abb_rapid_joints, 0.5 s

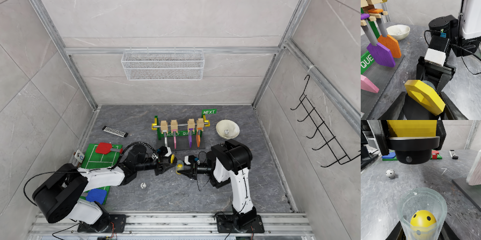R joints 23 124 22 84 -59 -15, 251 -40 40, 11 98 -16, 99 -11 1, 41. L joints -38 85 28 33 31 14, 247 -2 131, 29 -90 -34, -95 -30 -1, 44. Camera -128 -44 890, 64 0 -77, 0 -100 0
T_ROB_R: MoveAbsJ [23.4,123.6,22.5,83.7,-59.5,-15.4], vmax, fine, tool0;
T_ROB_R: g_MoveTo 41.4;
T_ROB_L: MoveAbsJ [-38.2,84.8,27.9,32.8,31.4,13.8], vmax, fine, tool0;
T_ROB_L: g_MoveTo 44.2;

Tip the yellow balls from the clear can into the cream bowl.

T_ROB_R: MoveAbsJ [15.8,103.1,22.7,54.6,-65.2,-19.9], vmax, fine, tool0;
T_ROB_R: g_MoveTo 0.0;
T_ROB_L: MoveAbsJ [-8.0,86.4,40.9,-13.3,65.1,58.5], vmax, fine, tool0;
T_ROB_L: g_MoveTo 0.0;
